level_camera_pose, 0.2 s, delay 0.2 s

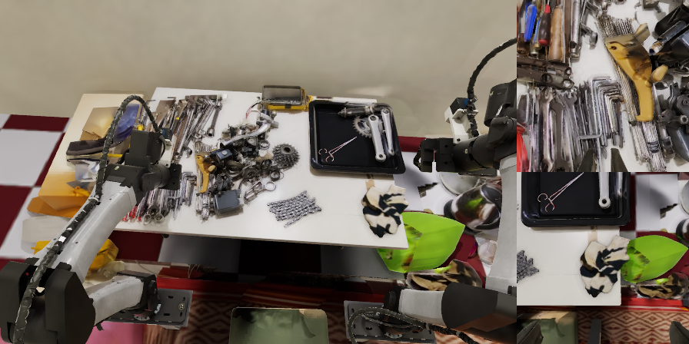R 391 537 373, 2 89 45, 100 1 -7, 93. L -228 697 445, 6 81 58, 99 1 -13, 13. Camera 842, 1 84 54, 100 -1 0
R598634343502589545600501493093 L443674361506581558599501487013

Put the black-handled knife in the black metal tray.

L421689351501589545600500496013
